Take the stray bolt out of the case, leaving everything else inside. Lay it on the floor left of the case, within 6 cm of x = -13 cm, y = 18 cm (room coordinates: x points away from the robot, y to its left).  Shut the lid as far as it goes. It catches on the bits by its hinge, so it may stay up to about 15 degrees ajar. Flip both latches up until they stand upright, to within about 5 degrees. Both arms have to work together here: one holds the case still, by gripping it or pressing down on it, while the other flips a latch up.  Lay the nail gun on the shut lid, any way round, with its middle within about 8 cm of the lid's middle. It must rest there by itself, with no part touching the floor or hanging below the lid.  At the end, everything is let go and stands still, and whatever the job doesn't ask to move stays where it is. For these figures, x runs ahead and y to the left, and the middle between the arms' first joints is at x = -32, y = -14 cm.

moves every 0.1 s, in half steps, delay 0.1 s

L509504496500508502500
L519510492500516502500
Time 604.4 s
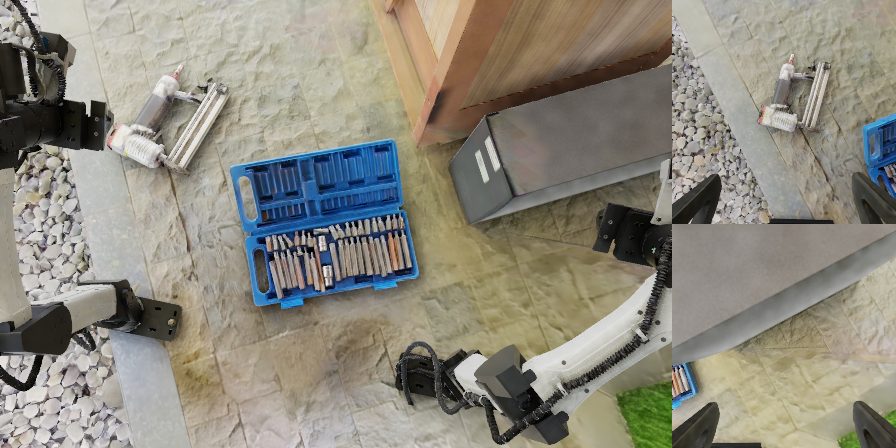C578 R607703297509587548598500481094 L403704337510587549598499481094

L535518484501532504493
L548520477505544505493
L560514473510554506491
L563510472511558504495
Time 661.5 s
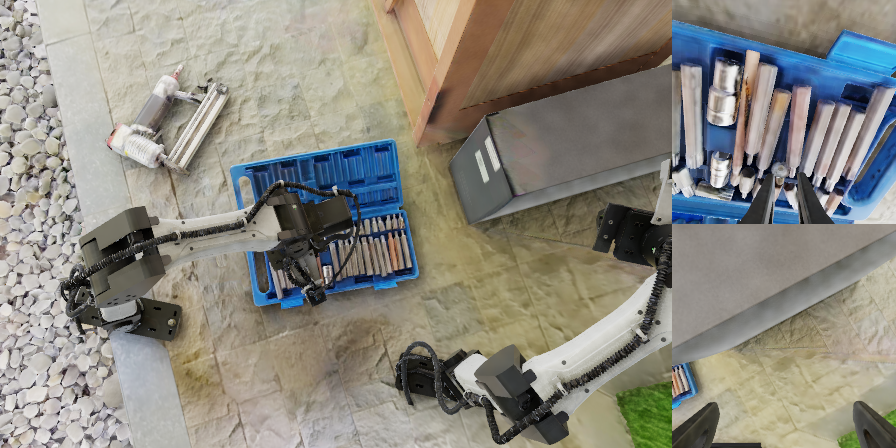C578 R607703297509587548598500480094 L480773296499600493409496459017

L507518505
L507518505
L507518505
L507518505
L507518505
L507516503
L505514503
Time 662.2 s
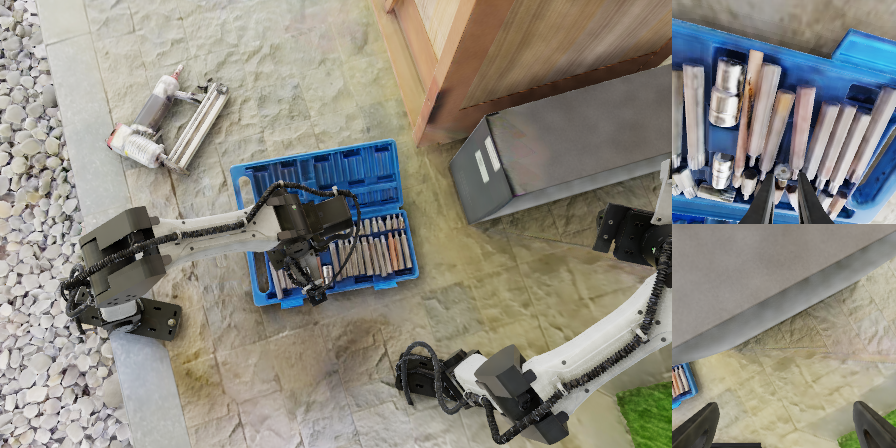C578 R607703297509587548598500480094 L481774296500600494409497459017

L502512502
L500512500
L498512500
L498512500
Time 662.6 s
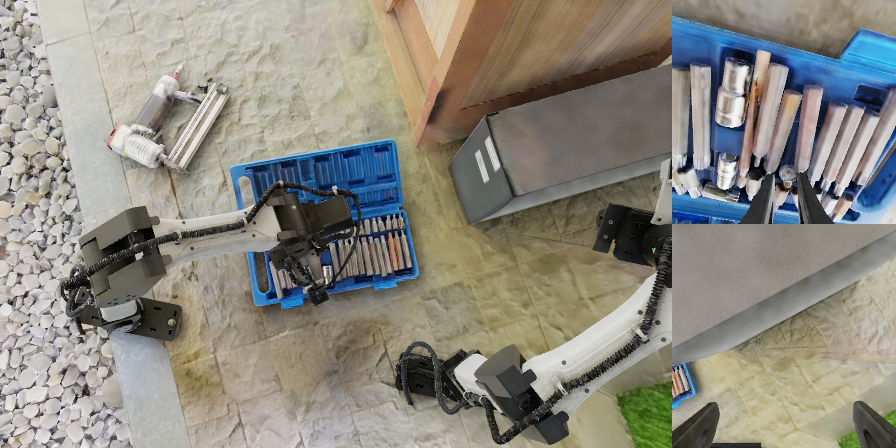C578 R607703297509587548598500480094 L481774296501600494409499459017

L496512499
L496512499
L496512499
L498510498
L498510500
L498510500
L498510500
L498510498
L498510498
L498508500
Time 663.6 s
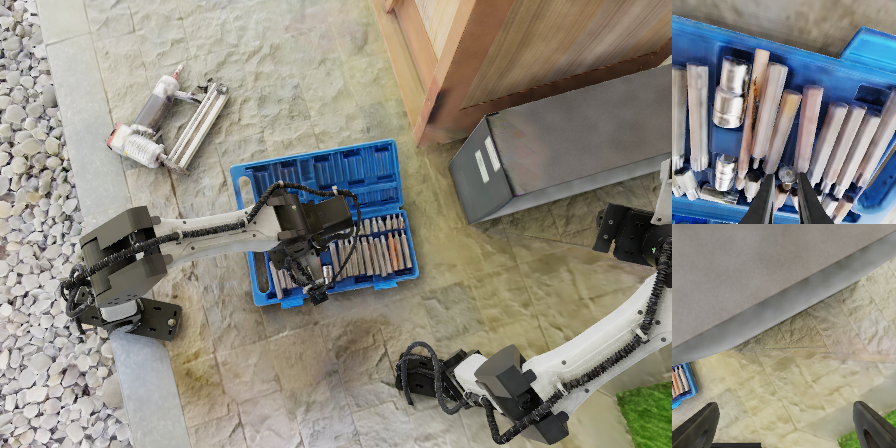C578 R607703297509587548598500480094 L481774296501600494409498458017

L498506500
L498506500
L498508498
L498510498
L498512498
L498514498
L498514498
L498514498
L498514498
L498514498
L498514498
L498512498
L498512498
L498514498
L498514498500500502495
L498512498500500502495
L498512498500500502495
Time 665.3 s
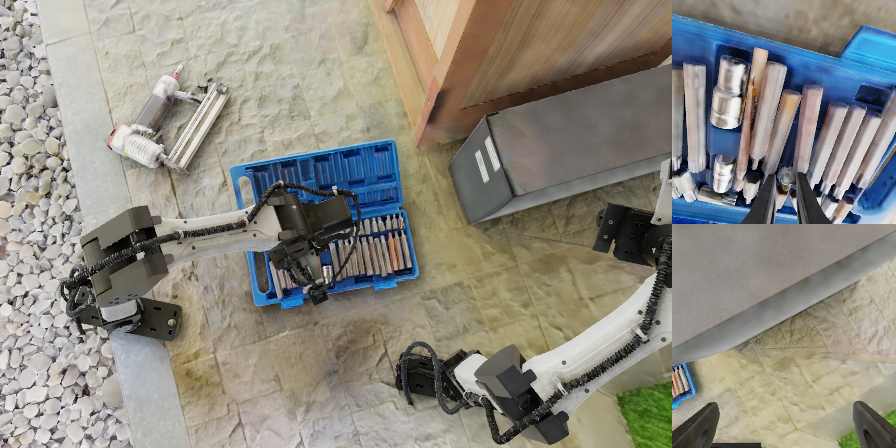C578 R607703297509587548598500480094 L481775296500600494409498458014

L498512498500500502495
L498512498500500500495
L498512498500500500495
L498512498500500502509
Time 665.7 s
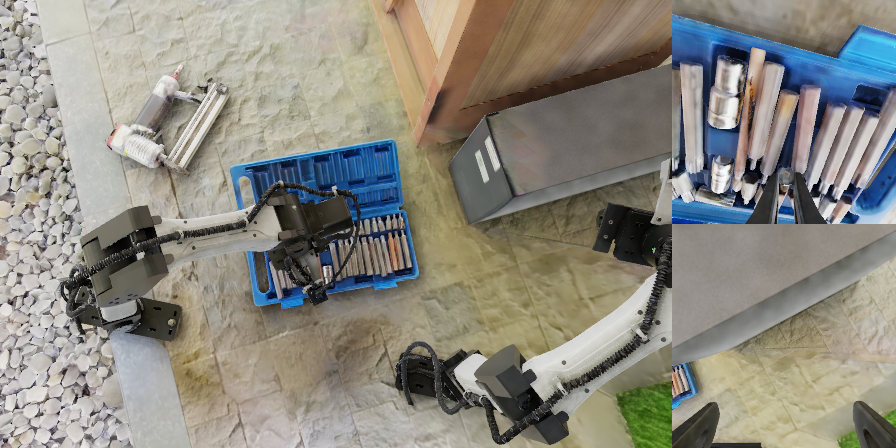C578 R607703297509587548598500480094 L481775296500600494409498458011

L498512498
L498512498
L498512498
L500512498
L500512500
L500512500
L500512500
L500512500
L500512500
L500502500
L500490500
L500480500
L500468500
L498458498
L496448499
